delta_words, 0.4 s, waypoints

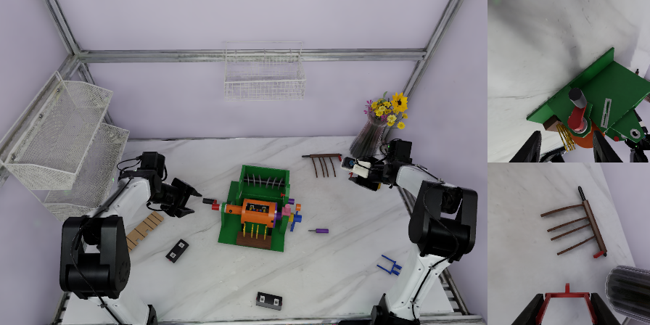R 397 793 612, -35 72 60, 33 -50 80, 43. L -154 767 472, 57 78 25, 43 -55 72, 51. Camera 878, 0 77 64, 100 0 0

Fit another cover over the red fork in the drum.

R left 58 up 33 near 2 tipnear 11 cw 10 tipleft 5 close 43 L left 11 up 9 near 26 tipaway 8 cw 12 tipleft 8 open 1
